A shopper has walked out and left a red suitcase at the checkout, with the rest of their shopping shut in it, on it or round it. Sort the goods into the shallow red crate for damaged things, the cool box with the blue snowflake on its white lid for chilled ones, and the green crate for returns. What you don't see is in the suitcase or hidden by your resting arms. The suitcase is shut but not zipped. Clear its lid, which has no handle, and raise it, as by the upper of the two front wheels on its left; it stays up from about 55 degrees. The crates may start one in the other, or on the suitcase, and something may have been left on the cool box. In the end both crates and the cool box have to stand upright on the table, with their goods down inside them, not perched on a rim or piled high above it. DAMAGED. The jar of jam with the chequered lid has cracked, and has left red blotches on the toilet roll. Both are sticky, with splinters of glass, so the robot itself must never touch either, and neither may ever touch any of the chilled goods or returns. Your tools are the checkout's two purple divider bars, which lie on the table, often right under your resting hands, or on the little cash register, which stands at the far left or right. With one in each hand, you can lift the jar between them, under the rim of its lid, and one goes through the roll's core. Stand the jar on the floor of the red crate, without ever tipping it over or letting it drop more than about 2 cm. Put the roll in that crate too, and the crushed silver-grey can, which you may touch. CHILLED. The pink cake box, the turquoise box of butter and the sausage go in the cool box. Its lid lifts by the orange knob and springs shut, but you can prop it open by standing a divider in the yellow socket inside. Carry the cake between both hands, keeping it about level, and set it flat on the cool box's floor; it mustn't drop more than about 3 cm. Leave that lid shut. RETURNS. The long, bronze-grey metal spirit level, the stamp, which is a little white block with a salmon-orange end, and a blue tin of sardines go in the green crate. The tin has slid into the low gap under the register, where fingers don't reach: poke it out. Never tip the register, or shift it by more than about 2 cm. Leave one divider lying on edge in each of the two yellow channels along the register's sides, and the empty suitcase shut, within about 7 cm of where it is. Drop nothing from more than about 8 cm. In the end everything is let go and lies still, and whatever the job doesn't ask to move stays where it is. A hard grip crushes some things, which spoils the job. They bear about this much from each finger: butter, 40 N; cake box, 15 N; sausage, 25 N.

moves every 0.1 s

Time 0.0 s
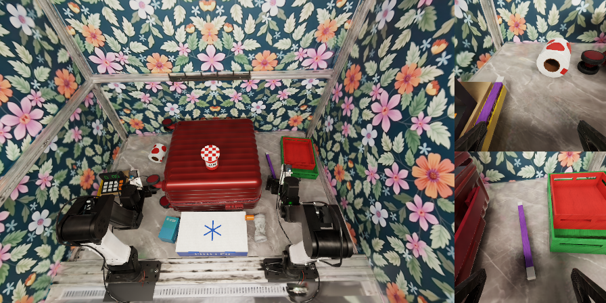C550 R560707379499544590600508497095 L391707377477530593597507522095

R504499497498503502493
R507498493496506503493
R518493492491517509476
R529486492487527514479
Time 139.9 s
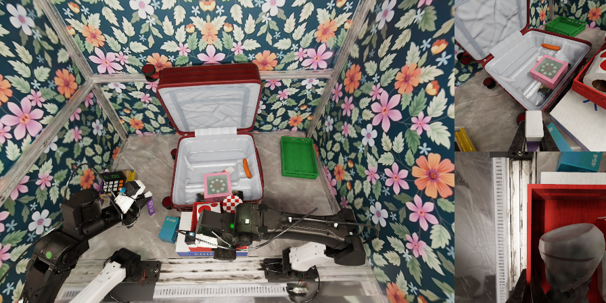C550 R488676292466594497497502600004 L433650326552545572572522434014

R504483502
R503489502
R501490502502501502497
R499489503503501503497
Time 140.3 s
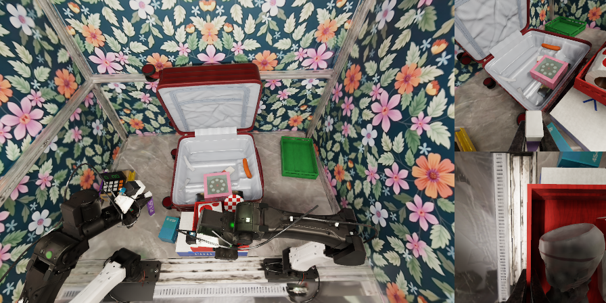C550 R489675292469595497497503600004 L433650326552545572572522434014

R498489503503501503497
R497489503503500503497
R497490503503500503497
R498493503503500503497
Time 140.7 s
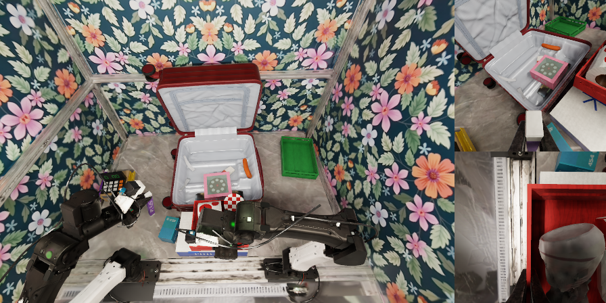C550 R489673292467594497497502600004 L433650326552545572572522434014

R500496502
R500498501
R500498501
R500498501
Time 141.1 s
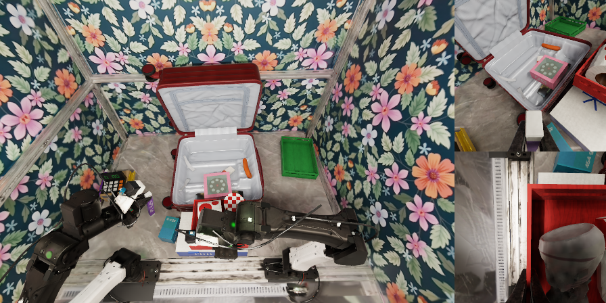C550 R489672292467594499497500600004 L433650326552545572572522434014

hold
hold
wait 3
R502500505499503500497
R505500509499505500497
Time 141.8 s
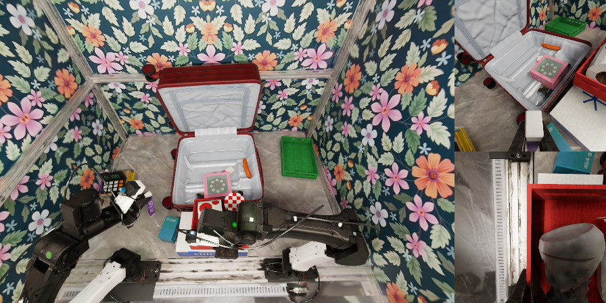C550 R489672293466594499498500600004 L433650326552545572572522434014

R513500521499512500497
R520501531499517500497
R526504536499521499497
R529507536499522497497
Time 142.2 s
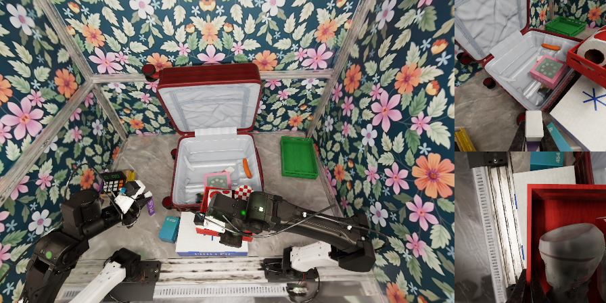C550 R494670303463593506515500599004 L433650326552545572572522434014

R533509537498524496497
R536509540498526496497
R539509539498527496497
R540508536498527496497
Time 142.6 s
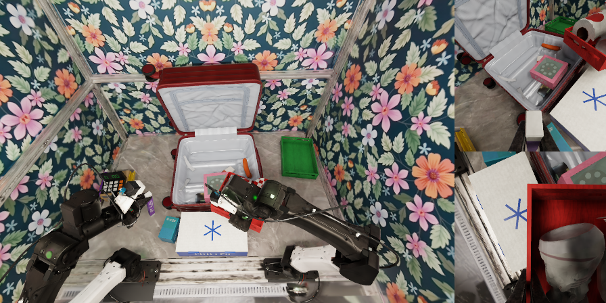C550 R504670317466593516543500590004 L433650326552545572572522434014

R540509533497527496497
R540509532496528496497
R540510531496528496497
R539509530496527497497
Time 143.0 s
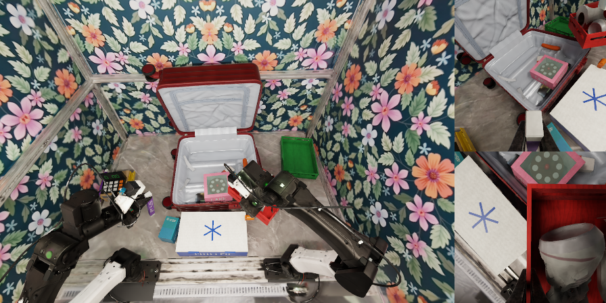C550 R516670329473593525568500573004 L433650326552545572572522434014

R539509529497527497497
R539509530496527497497
R539508530496526497497
R539508532496526498497
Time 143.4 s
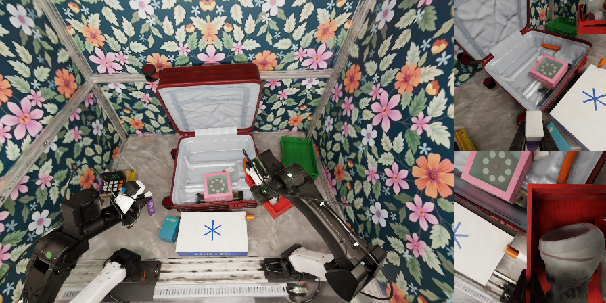C550 R528671339482594530587500550004 L433650326552545572572522434014

R541505533497526499497
R543501535499527499497
R541500533500524500497
R538500530500522500497
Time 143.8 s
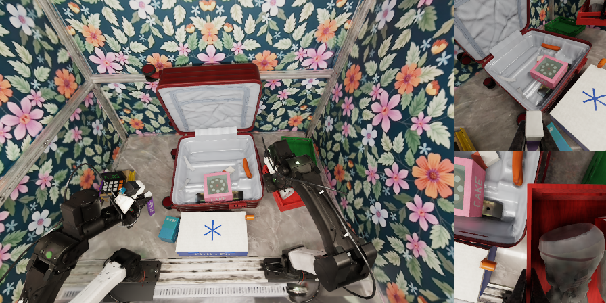C550 R542672349492594532597500523004 L433650326552545572572522434014

R538501528500521500497
R540500528500521500497
R538506526500519500497
R534512523500517499497
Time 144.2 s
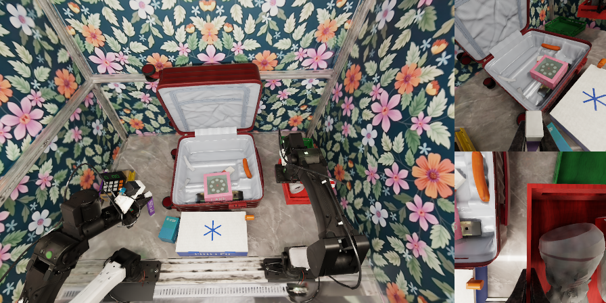C550 R555672357499594533600500502004 L433650326552545572572522434014

R520525516500511499497
R511536511500507500497
R505548505499504500497
R504549504
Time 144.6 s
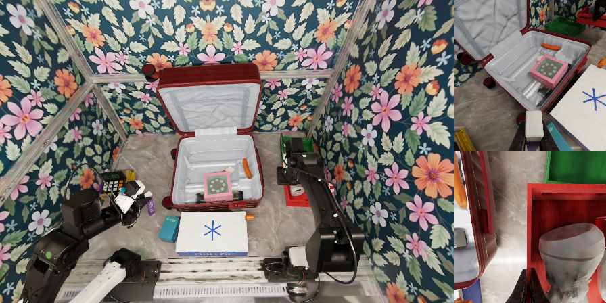C550 R558684359502595530600500496004 L433650326552545572572522434014

R503545506
R503542508504502500497
R503541509504502500497
R503542508504502500497
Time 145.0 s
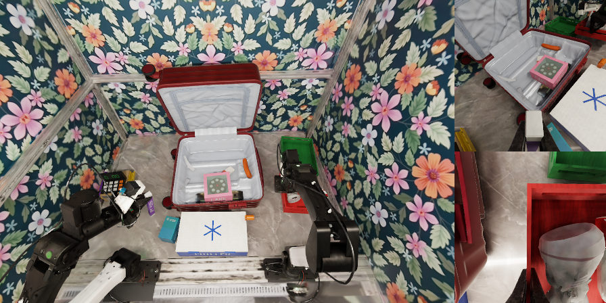C550 R558698358502595531600500495004 L433650326552545572572522434014

R503543508503502500497
R503546507
R503547507
R503546506
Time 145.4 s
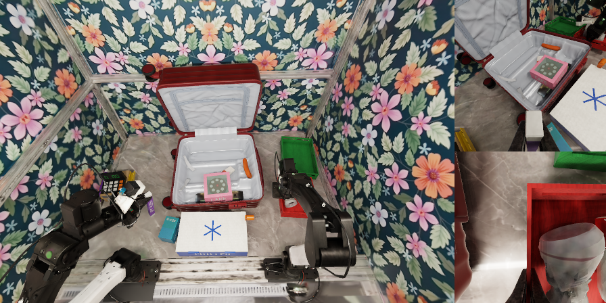C550 R558711359502595531600500495004 L433650326552545572572522434014

R503535506
R503524505
R503514505
R503512502
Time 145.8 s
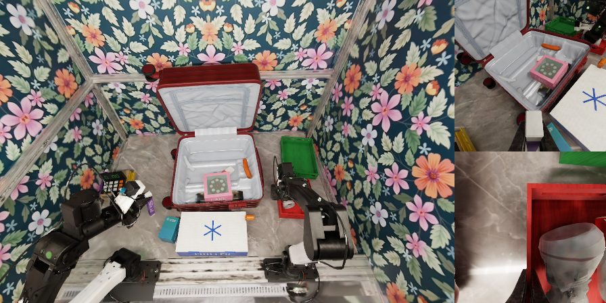C550 R558717361501594534600500495004 L433650326552545572572522434014

R503512498
R503513495497502500497
R503512493497502500497
R503512493497502500497
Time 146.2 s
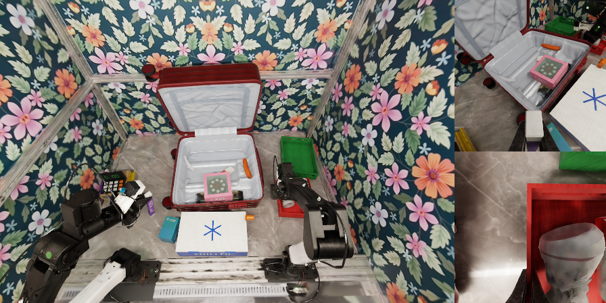C550 R558717362501593536600500495004 L433650326552545572572522434014

R503511493497501500497
R503511493497501500497
R503509495497501500497
R502506496
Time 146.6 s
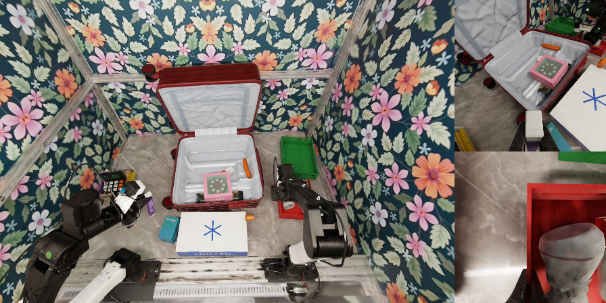C550 R558719361502594534600500495004 L433650326552545572572522434014

R500504497
R500504497
R500504497
R500504497
R500503498
R500503497
R500503497498501500519
R500503497498501500519
R500503497498500500515
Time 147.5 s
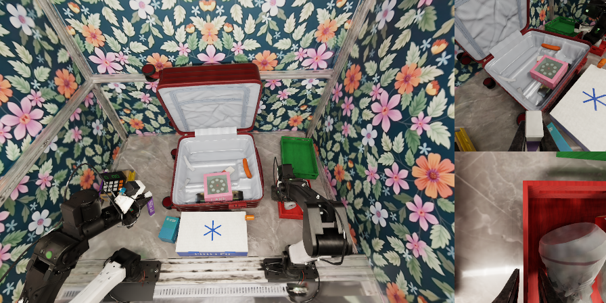C550 R559720361503594533600499494021 L433650326552545572572522434014

R498500498
R498498499
R498498499
R498494499
R498490499
R498478499
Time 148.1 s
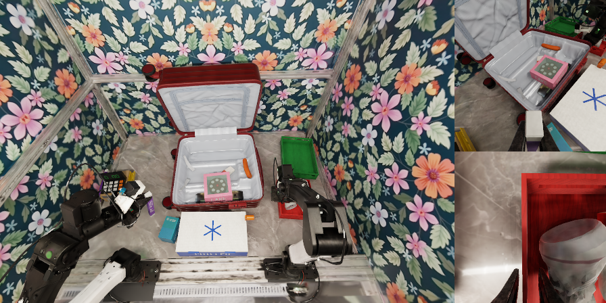C550 R559720359503595531600499494022 L433650326552545572572522434014

R498466501
R498455504
R498453502
R502457488503491498500
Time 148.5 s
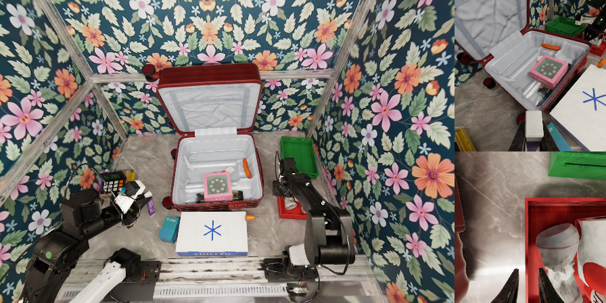C550 R559708361503594535600499494022 L433650326552545572572522434014

R507460476504482496500
R502470460508467491509
R494481450509454487509
R475497445506446486509
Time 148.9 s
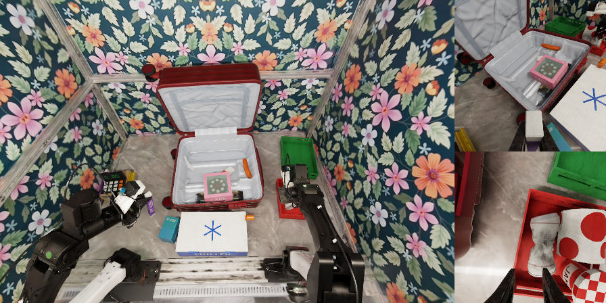C550 R561698350501589546597489519031 L433650326552545572572522434014

R462502450505443486500
R453504456504442488506
R447506456503440489500
R445502462503441489506
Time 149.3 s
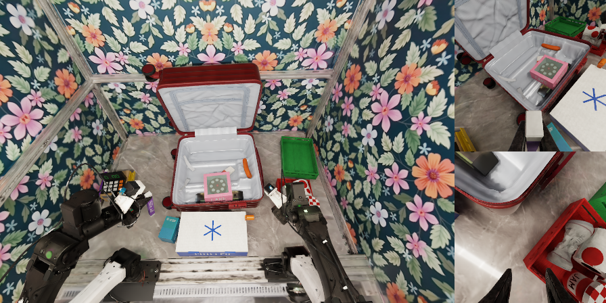C550 R548698337486586549570474566038 L433650326552545572572522434014

R443498466503441490500
R444493471503443491506
R447488474504447492500
R458485481505458494500
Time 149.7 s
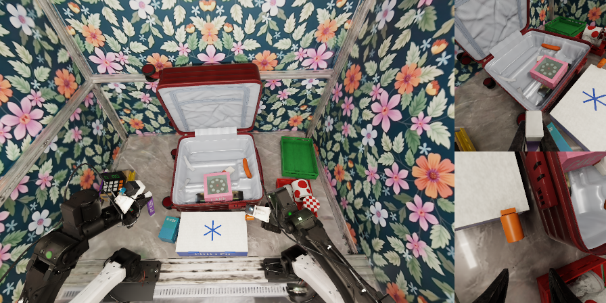C550 R533698328470587539525468591045 L433650326552545572572522434014

R467484487505468497500
R482488492504482499500
R490491495502489500500
R494491497501494501500
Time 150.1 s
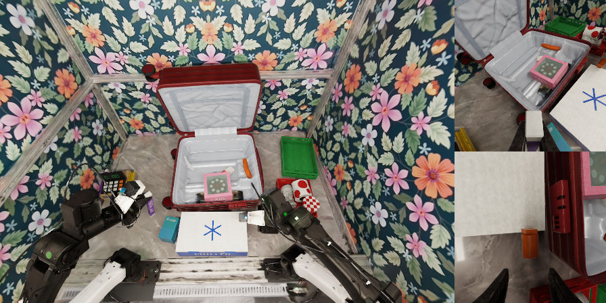C550 R526696325465587534502464593045 L433650326552545572572522434014

R495491498501495501500
R494491499501496502500
R494492499501496502500
R495493499501497502500
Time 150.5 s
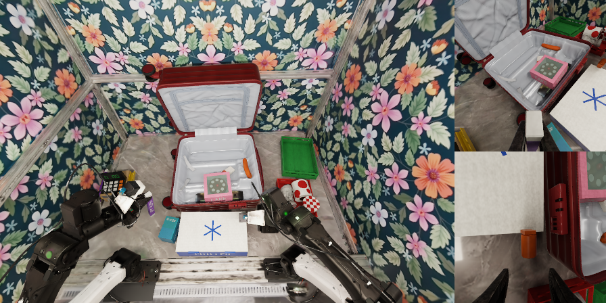C550 R526695325463586534500463593045 L433650326552545572572522434014

R496496498
R498498498
hold
hold
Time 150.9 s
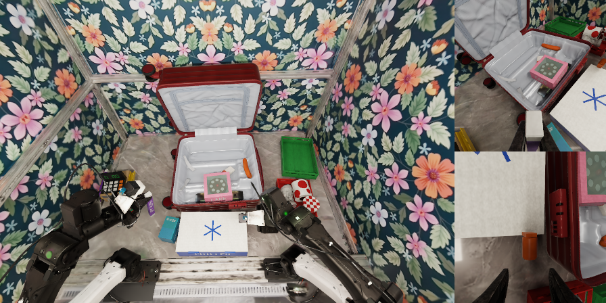C550 R525694324462586534499463593045 L433650326552545572572522434014

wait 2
R498505503
R495510505
R491520509
R487530512
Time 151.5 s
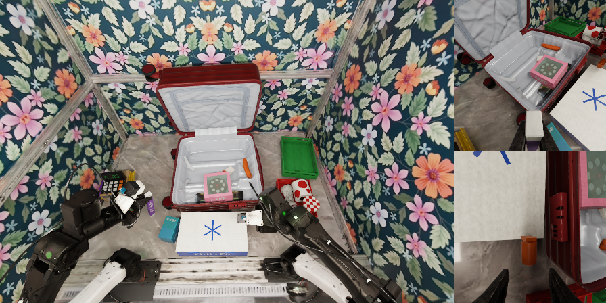C550 R523696325462586533497463593045 L433650326552545572572522434014

R489532513
R490525514
R493512513503503501500
R496506510503503501500
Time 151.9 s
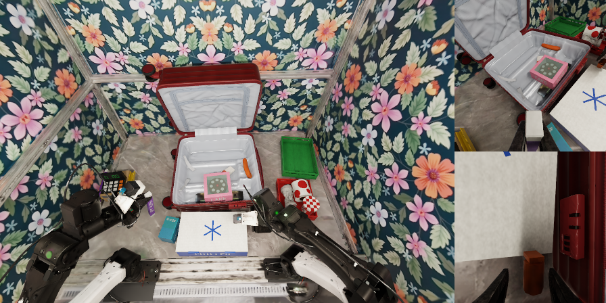C550 R520703327462587530496465594045 L433650326552545572572522434014

R499505507502503501468
R501505505502503500468
R502506504501503500483
R502507502500502499492
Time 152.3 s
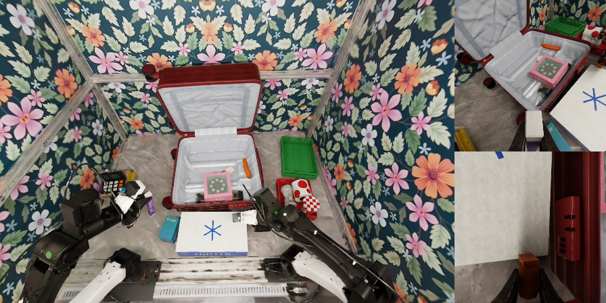C550 R520703328462587532497464593022 L433650326552545572572522434014

R502507502500502499492
R502506502501502499492
R502504502
R502504502
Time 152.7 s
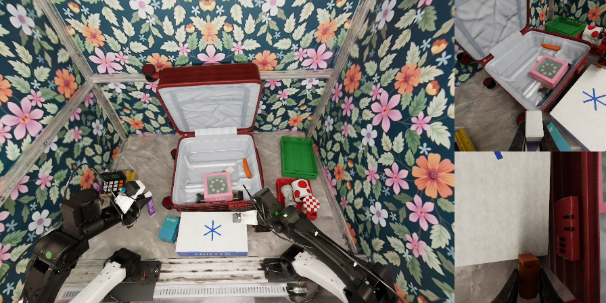C550 R520703328461586533498463593022 L433650326552545572572522434014

R502504502
R502504502
R502504502
R502504502
R502504502
R502504502
R502504502
R502504502
R502499500499501499490
R502494498497501499490
R502480492492501499490
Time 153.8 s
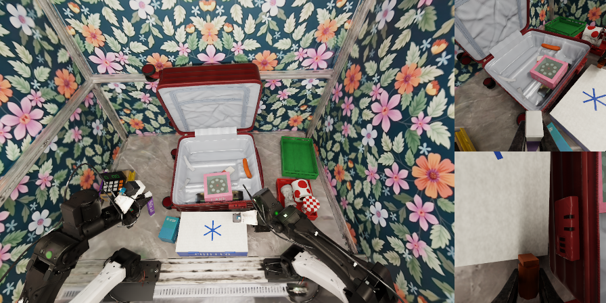C550 R520703328461586532498464593022 L433650326552545572572522434014

R503465485488501499490
R503455473484500500490
R503453464482499500490
R503456454480500500490
